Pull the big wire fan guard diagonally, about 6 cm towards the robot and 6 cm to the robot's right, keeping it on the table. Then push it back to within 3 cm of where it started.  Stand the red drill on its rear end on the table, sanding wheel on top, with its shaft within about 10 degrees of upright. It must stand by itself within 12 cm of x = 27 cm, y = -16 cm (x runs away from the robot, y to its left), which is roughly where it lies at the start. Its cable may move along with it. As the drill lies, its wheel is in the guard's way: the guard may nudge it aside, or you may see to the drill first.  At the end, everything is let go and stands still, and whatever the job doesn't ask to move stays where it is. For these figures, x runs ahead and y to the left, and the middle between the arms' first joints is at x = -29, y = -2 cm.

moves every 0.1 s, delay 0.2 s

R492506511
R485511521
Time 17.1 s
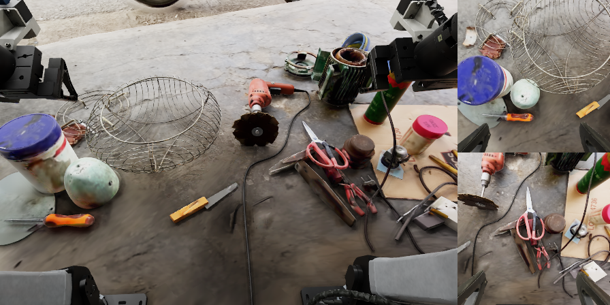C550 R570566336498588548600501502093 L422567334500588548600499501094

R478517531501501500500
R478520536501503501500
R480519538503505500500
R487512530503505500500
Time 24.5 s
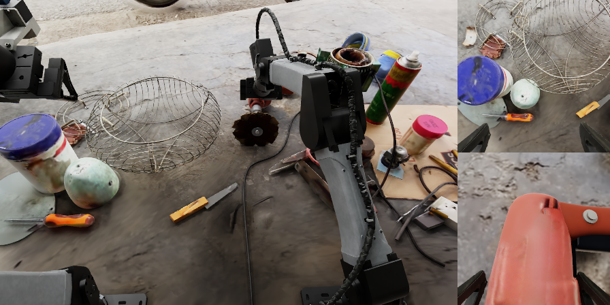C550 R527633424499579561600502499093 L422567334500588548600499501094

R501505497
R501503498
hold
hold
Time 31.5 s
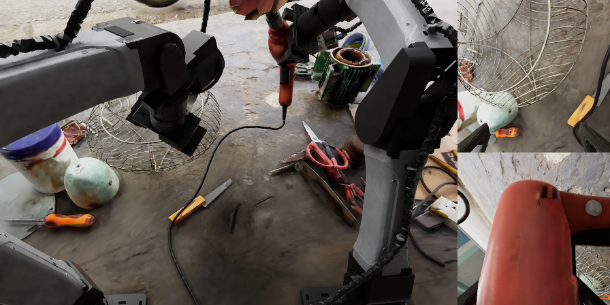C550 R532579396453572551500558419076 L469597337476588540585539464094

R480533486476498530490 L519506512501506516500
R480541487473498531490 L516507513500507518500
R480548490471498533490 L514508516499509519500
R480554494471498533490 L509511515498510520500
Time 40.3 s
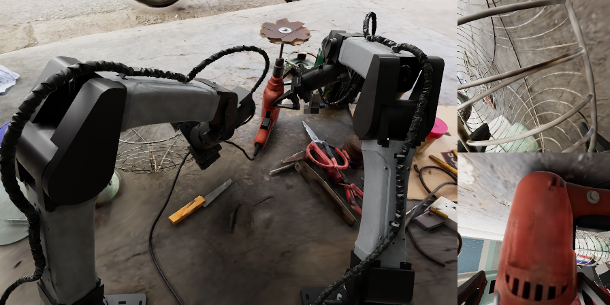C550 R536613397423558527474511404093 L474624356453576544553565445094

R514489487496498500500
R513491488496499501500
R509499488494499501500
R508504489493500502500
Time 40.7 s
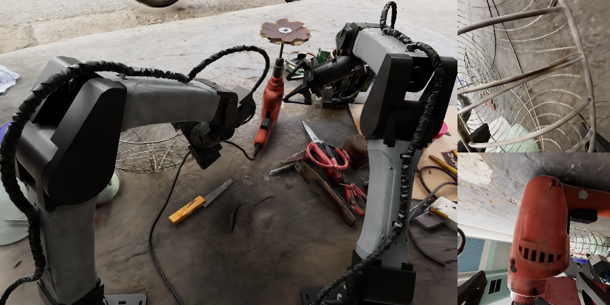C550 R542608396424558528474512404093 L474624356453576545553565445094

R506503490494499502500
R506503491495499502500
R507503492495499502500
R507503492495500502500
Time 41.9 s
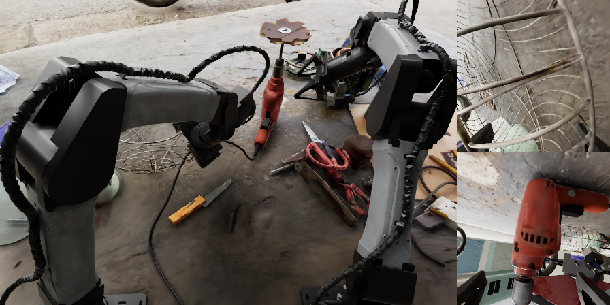C550 R548603393424559527474512404093 L474624356453576545553565445084

R499505497497500502500 L500500500500500500490
R499501498 L500500500500500500490
R499498499 L500500500500500500490
R499498499 L500500500500500500495
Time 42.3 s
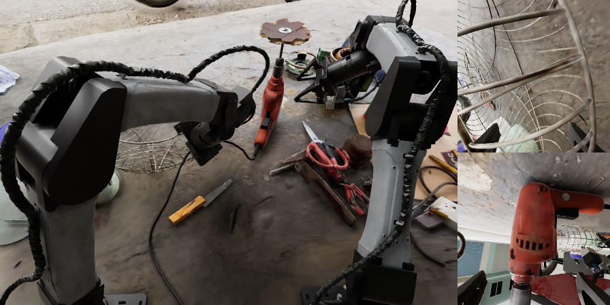C550 R548606392423559525474507404093 L474624356453576545553565445073

L500500500500500500495
L500500500500500500495
R500497500 L500500500500500500505
R500496501
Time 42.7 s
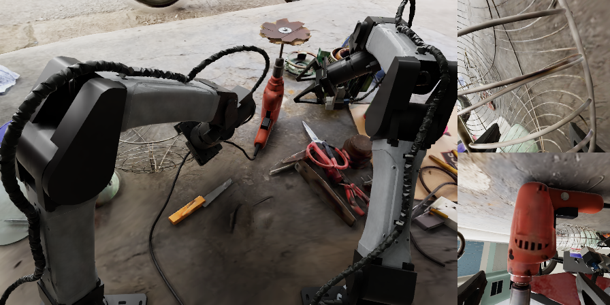C550 R548606392423559524474506404093 L474624356453576545553565445073

R500496501
R500496501
R500496501
R500496501
R500496500
R500497500
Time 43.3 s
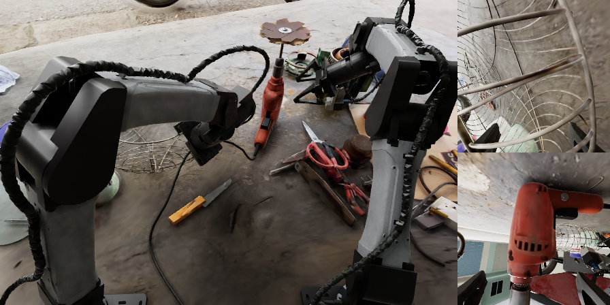C550 R548606392423559524474506404093 L474624356453576545553565445073

R500496500
R500497500
R500497500
R500497500
R500498500
R500498500
hold
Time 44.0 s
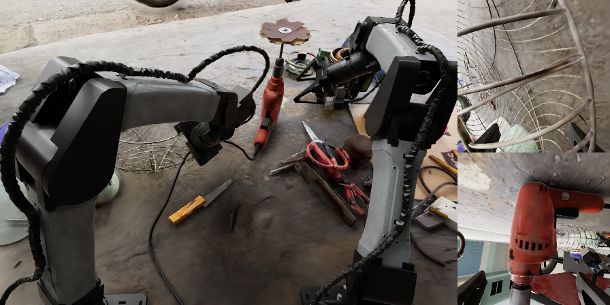C550 R548606392423559525474507404093 L474624356453576545553565445073

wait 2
L502500498
L504500496
L509501491
L514501486
L520502480
L525501476
L527501474
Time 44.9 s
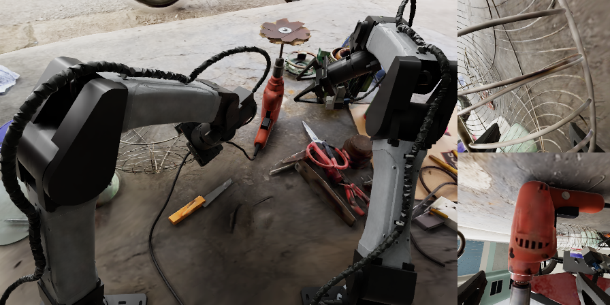C550 R548605392423559525474507404093 L476624355453576545552565445073

L526500476
L521499481
L518499483
L516498485
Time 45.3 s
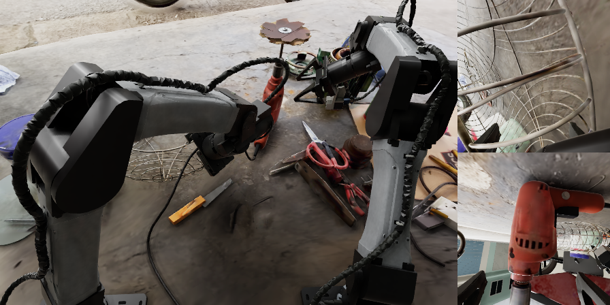C550 R548605392423559525474507404093 L482625348452575546551566445073

L516498485
L516498486
L513498489
L512498490
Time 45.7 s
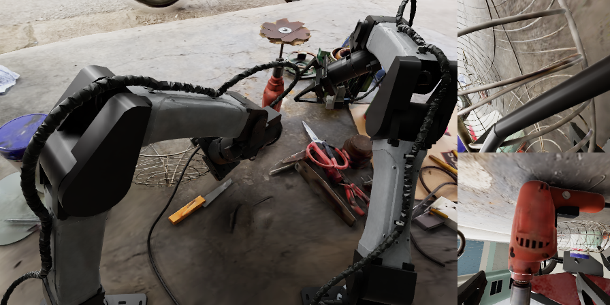C550 R548605392423559525474508404093 L485625346452575546552566446073

L513498489
L514498488
L514498489
L511498491
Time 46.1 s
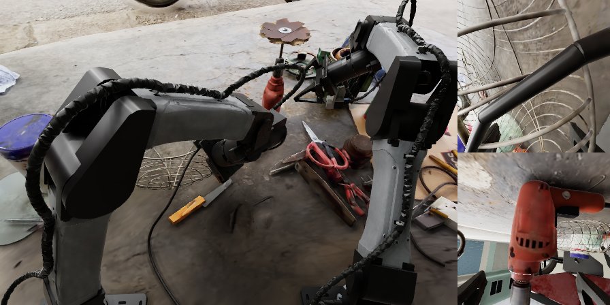C550 R548605392423559525474507404093 L486625344452575545552566446073

L509498494
L509498495
L508498495
L508498495
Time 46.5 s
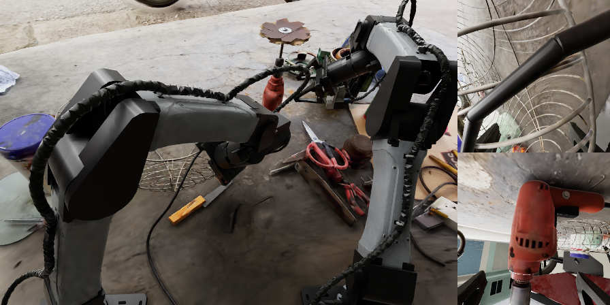C550 R548605392423559525474507404093 L487625343452575545552566446073

L507498495
L505498497
L503499500
L501499501
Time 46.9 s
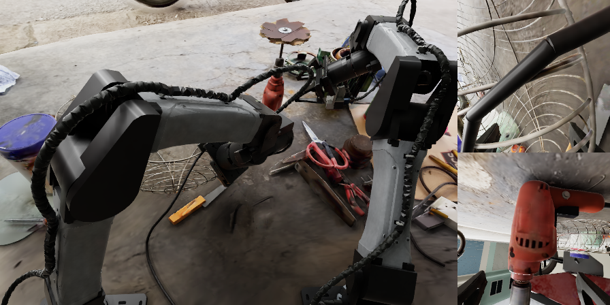C550 R548605392423559525474507404093 L489624341453576545553565445073

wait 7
L499498502
L498496503
L493496508
L487495512
L481495518
L473495524
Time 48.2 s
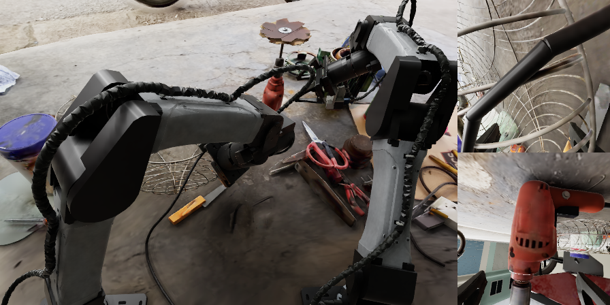C550 R548605392423559525474507404093 L489624341453576544553565445073

L468496527
L467496524
L472496519500501503500
L475495515500501503500
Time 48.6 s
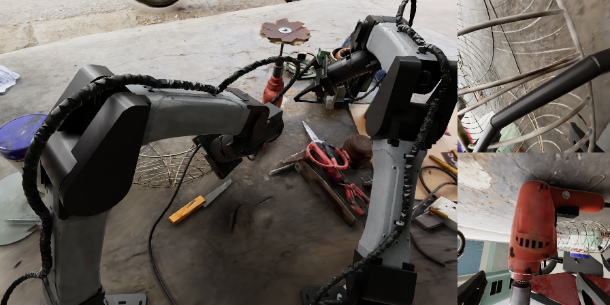C550 R548605392423559525474507404093 L484624348455578544555563445072

L476495513500501503500
L476495512501501504500
L477496511501501504500
L479495508501500504500
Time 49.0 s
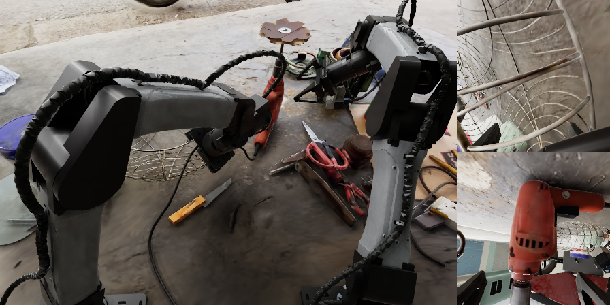C550 R548605392423559525474507404093 L481625351455578544555563444072

L479496508501500504500
L479496508501500504500
L477497509501500504500
L478497508500500503500
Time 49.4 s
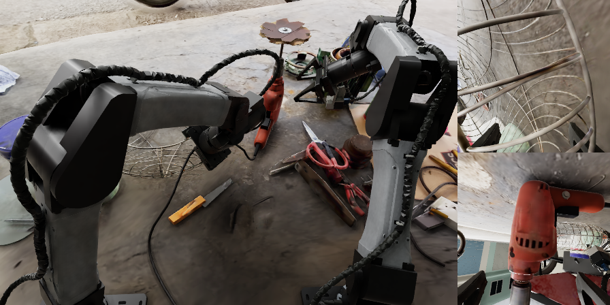C550 R548605392423559525474507404093 L479625353455578544554563444072

L480497506500499503500
L482496504500499503500
L484496502500499504500
L484496501500499504500
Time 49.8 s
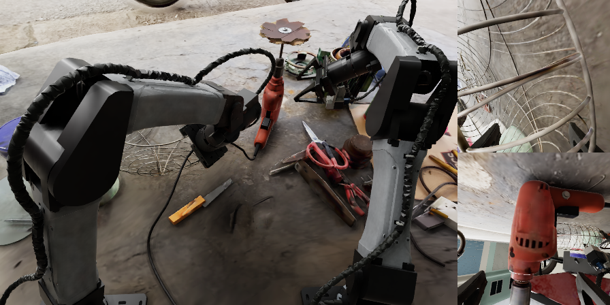C550 R548605392423559525474507404093 L478625355456578545554563444072

L484496501500499503500
L485496501500499503500
L488496500500499503500
L494496500
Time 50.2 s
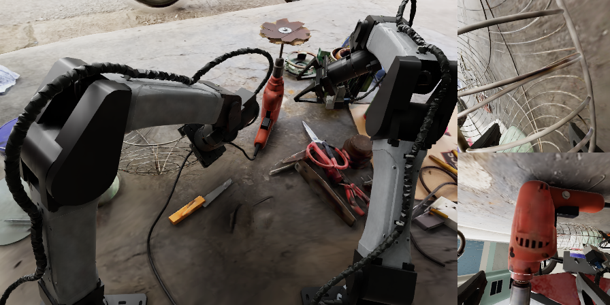C550 R548605392423559525474507404093 L476625355455578544554563444072

L498496499
L499496499
L499496499
L499496499
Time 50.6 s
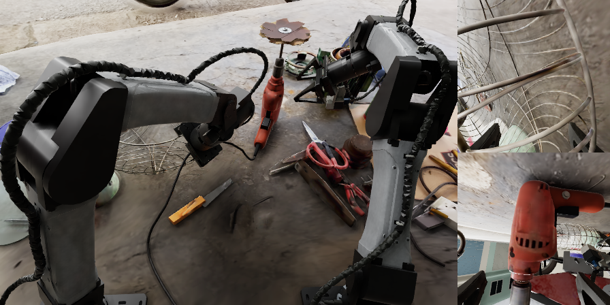C550 R548605392423559525474507404093 L474625356454578543554563444072

L499496499
L499496500
L500496501
L501496501
L501496501
L501496502
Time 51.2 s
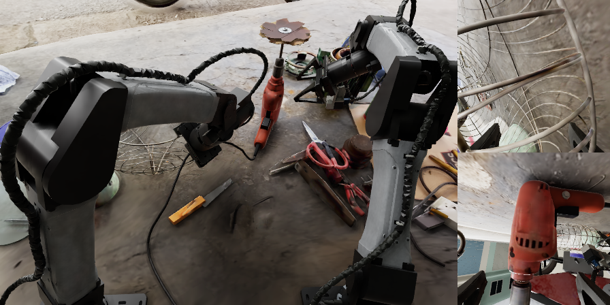C550 R548605392423559525474507404093 L474625355454577543553563444072

L500497502
L501497503
L501497503
L500497503
L500497503
L501497502
L501497502
L500497502502500500522
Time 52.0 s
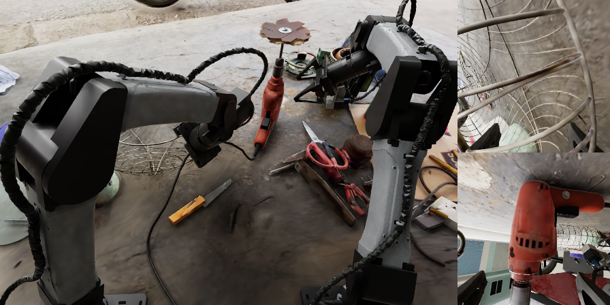C550 R548605392423559525474507404093 L473625355453577543553563444072

L500498502502500500522
L503502500500500498514
L507512496495501496500
L508517495494501495500
